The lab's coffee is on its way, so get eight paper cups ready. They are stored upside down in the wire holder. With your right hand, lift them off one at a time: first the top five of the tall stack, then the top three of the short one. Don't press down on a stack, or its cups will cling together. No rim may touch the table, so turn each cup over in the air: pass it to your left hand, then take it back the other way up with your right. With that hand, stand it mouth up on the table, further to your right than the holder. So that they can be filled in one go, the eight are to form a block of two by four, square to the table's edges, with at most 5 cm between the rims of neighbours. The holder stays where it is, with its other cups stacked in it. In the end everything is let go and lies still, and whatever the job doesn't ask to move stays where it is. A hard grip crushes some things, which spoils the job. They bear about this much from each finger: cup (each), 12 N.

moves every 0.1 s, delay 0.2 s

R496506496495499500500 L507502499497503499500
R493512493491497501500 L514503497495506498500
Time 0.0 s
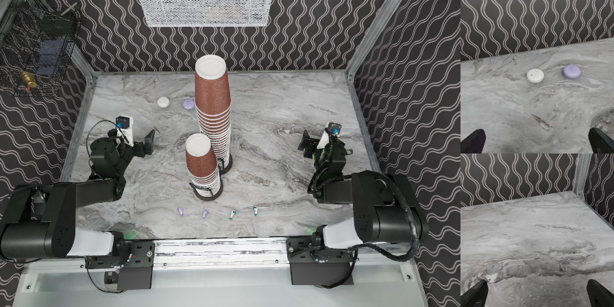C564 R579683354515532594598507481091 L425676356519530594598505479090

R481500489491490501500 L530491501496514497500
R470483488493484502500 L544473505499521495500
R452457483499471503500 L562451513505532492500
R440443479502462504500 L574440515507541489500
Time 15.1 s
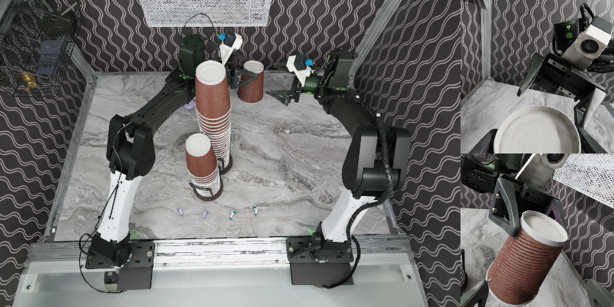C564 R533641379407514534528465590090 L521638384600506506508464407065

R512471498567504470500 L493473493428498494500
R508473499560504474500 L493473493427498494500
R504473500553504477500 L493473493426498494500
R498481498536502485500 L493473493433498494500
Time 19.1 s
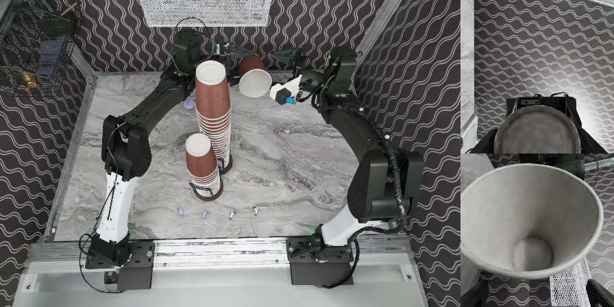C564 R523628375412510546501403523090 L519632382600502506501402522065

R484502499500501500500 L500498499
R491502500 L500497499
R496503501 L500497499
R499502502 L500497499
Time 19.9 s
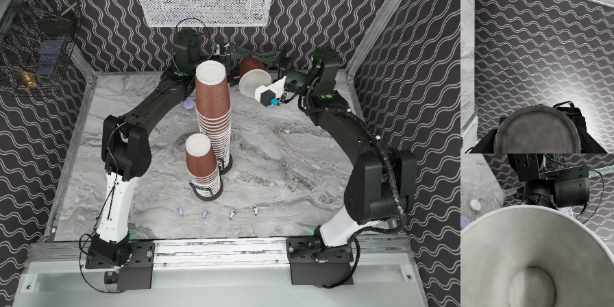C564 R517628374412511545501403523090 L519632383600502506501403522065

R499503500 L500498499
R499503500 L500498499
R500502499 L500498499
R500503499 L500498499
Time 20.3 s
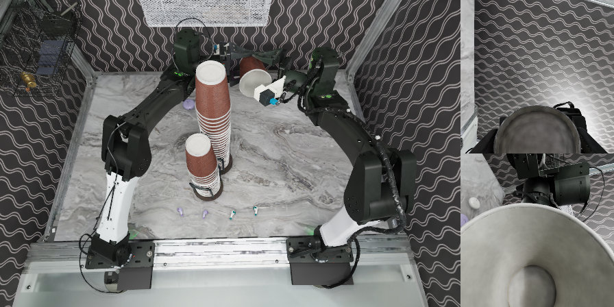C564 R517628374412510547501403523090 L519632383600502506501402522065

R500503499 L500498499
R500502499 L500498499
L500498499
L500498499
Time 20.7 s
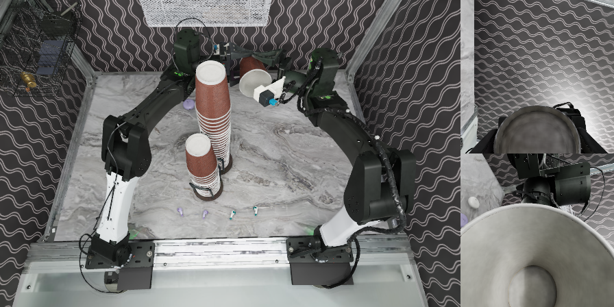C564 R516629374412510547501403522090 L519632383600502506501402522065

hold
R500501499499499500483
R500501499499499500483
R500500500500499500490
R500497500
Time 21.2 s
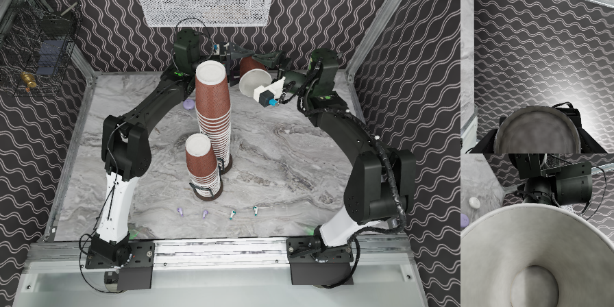C564 R516630374412511547500403524075 L519631383600502506501402522065

R500497500
R500497500
R500497500
R500497500
R500497500
R500497500
R500497500
R500497500
R500497500
R499497500
R499497500
R500498501
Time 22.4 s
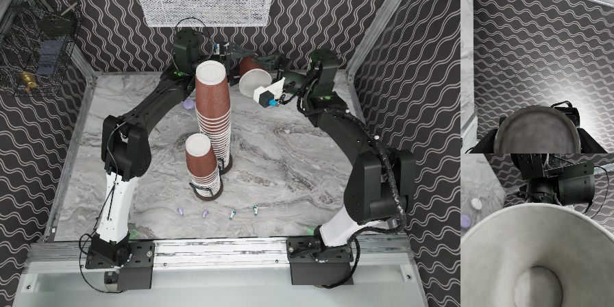C564 R516630373412511546500403524075 L519631382600502506501402522065

hold
L500502501
L500502501
L500502501
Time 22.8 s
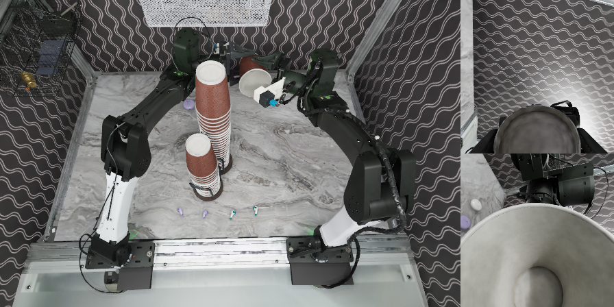C564 R516629373412511546500403524075 L519631382600502506501402521065

L500501500500500500525
L500500498500501500525
R506500500500500501500 L492498497503502499515
R512504498498499501500 L484496495506503499500
R534503506495506506500 L473496495515502499500
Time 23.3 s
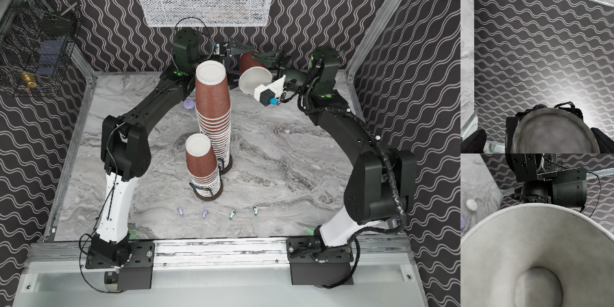C564 R516627373411509545501402521075 L519631382600503506501402522089

R558502517492516510500 L463497498523501500500
R579513532484530518500 L467498502539500500500
R584522539477539525500 L477498505552499501500
R572539539469541531500 L489494501562500500500
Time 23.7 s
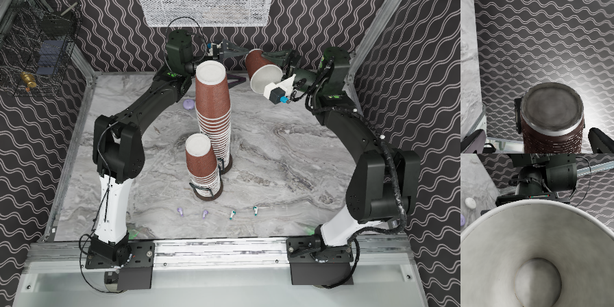C564 R530626377415505553510403524075 L511632381600503505503400507090

R564548541465543534500 L495490497566502500500
R559562541462544536500 L495488496568502500500
R558575539458545536500 L494486496569502500500
R558579536458547535500 L493488497568502500500
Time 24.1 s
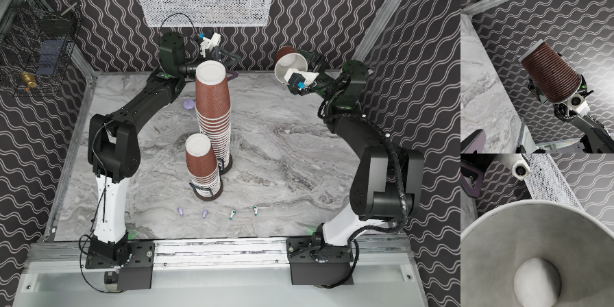C564 R547635388438503579546420539075 L508634383600504506506411455090

R556579532458547534500 L492488497568502500500
R553577529460547533500 L491489498563501500500
R551572529462548531500 L490490499559501500500
R547571529464547529500 L490490500549500500500
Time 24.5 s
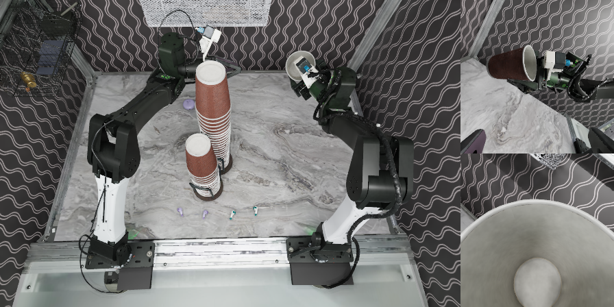C564 R562654400471523593582455537075 L508634382600503505506452413090

R543574528464545529500 L491489500541500499500
R540574531469538525500 L492490500528500499500
R537573532474532521500 L493490500518500499500
R529561528485520513500 L493491500511500499500
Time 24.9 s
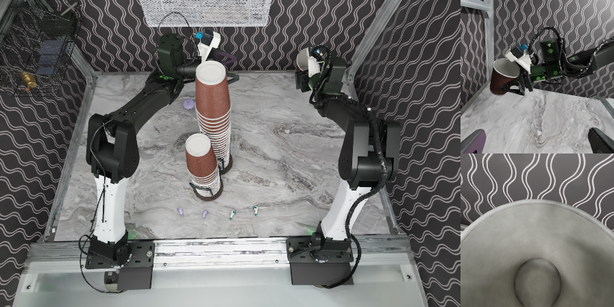C564 R573668414497545589599487509075 L507634382600503505505488401090

R521549524495510506500 L493490500508499499500
R516545510497506502500 L494491500505499498500
R515540504499505500500 L494491500504499498500
R510534498498504500500 L494491500503499498500
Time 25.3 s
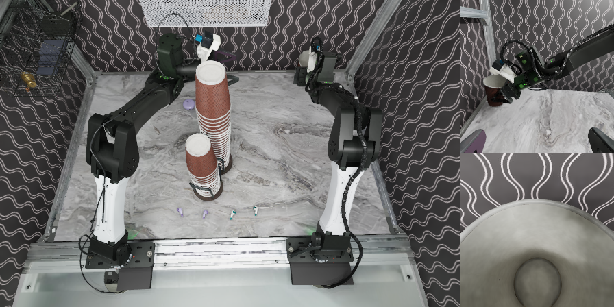C564 R578683424503554584600497499075 L507634382600503505505495400090

R508531495497504500500 L494491500503499499500
R507528493496504500500 L496492500
R507528492495504500500 L499496500
R507528491495504500500 L501500500
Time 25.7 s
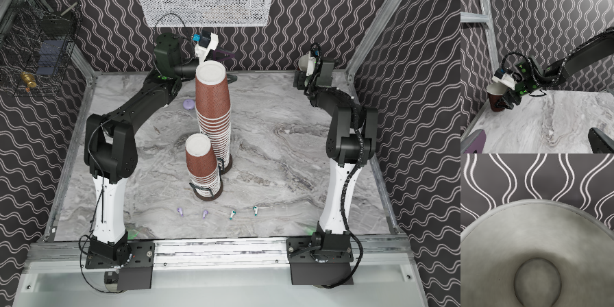C564 R578686425503553585600497498075 L505632382600502506506498400090

R507527491495504500500 L501503500
R507526491495504500516 L501503500
R507526491495504500516 L501503500
R507523492495503500510 L501503500
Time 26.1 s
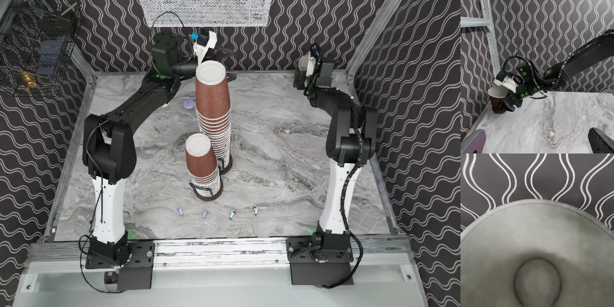C564 R578687425503553585600498498080 L505631382600501506506499400090

R506516495496503500500 L501503500
R505506498 L501503500
R503499499 L501503500
R501498499 L501503500
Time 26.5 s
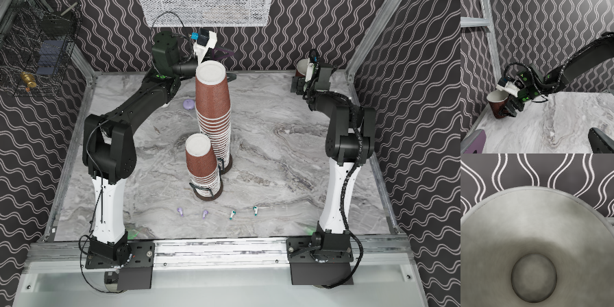C564 R580694423505557582600497495089 L505631382600501506506499400090

L501503500
L501503500
L501503500
L501503500
L501502500
L501502500
L501503500
R499498500 L501502500
R499498500 L500502500
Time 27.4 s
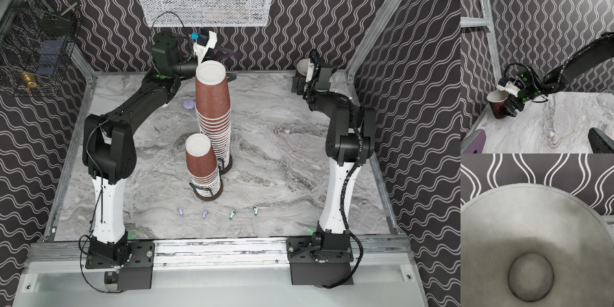C564 R580694423506557582600497495090 L505631382600501506506499400090

R500497500 L500502500
R500497501 L500502500
R499497501
R499497501
R500497501
R498493497
R497490492
R496481479500500500500
R494467470500501500500
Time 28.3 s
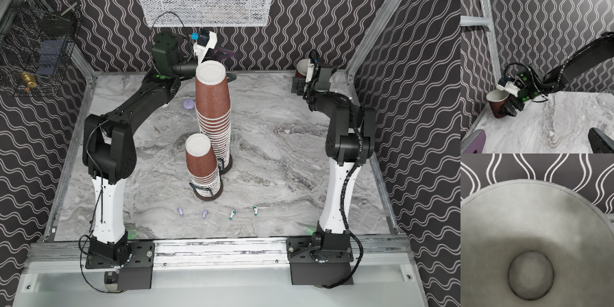C564 R580695422506558581600497495090 L505631382600502506506498400090

R488448462
R482438457503500500500
R468435450504494501500
R453438446505488503500
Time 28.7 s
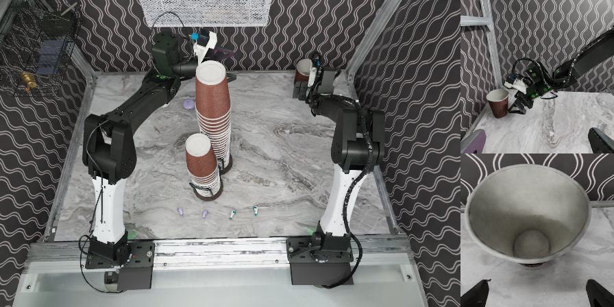C564 R580685409507560580600497493090 L505631382600502506506498400090

R443441443508478505500
R439443442510469507500
R441446439512463508500
R441447437513459509500
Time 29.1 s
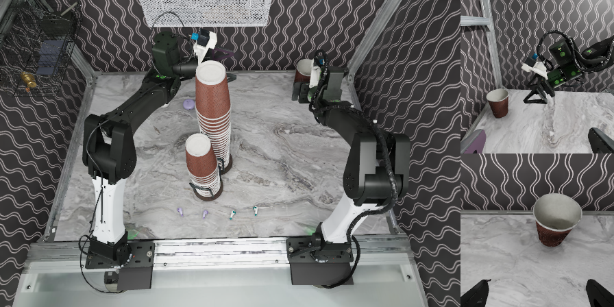C564 R567664390492553584600502508090 L505631382600502506506498400090

R441448434514456510500
R442448433514454511500
R445449433514455511500
R445451432514455511500
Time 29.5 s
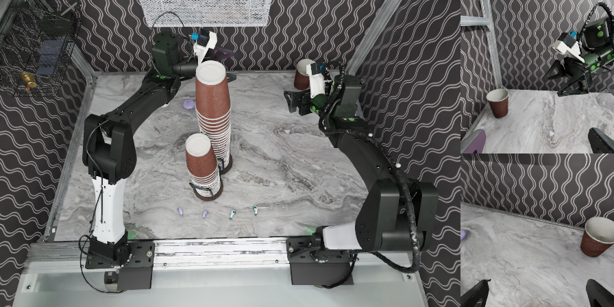C564 R552645371456538582589507545090 L505631382600502506506498400090

R445454434512458511500
R447455436510461511500
R450460444506470508500
R451464451503478506500
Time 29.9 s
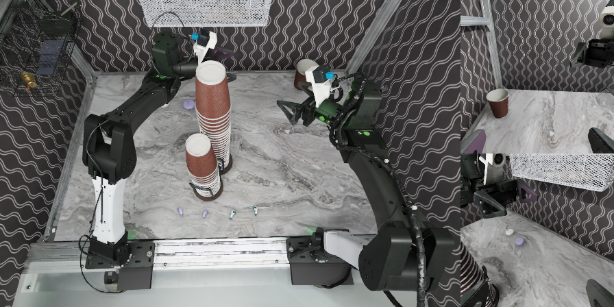C564 R538628352425519564566505575090 L505631382600502506506498400090

R448464457500488503500
R448461463499496501500
R450460473501499501500
R455465484503502501500
